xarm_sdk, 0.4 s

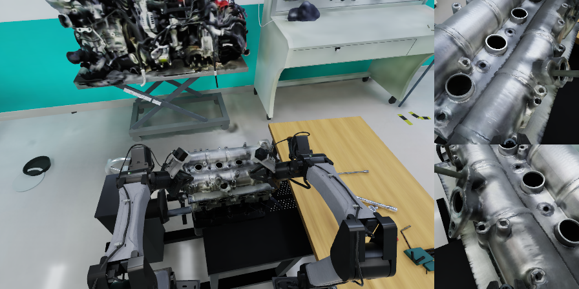R 327 -80 226, 25 80 -55, 96 -29 3, 12. L 308 153 247, 44 -69 -57, -80 -59 10, 12. Camera -111 52 871, 68 0 -74, -2 -100 -2
right.set_servo_cartesian([326.5, -79.9, 226.0, 177.1, -56.7, 75.7])
right.set_gripper_position(113)
left.set_servo_cartesian([307.7, 153.1, 247.1, 169.7, -54.6, -45.1])
left.set_gripper_position(114)

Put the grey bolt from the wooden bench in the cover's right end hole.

right.set_servo_cartesian([330.0, -88.3, 230.2, 172.6, -53.5, 78.4])
right.set_gripper_position(0)
left.set_servo_cartesian([300.3, 155.1, 236.5, 168.9, -51.6, -44.0])
left.set_gripper_position(0)
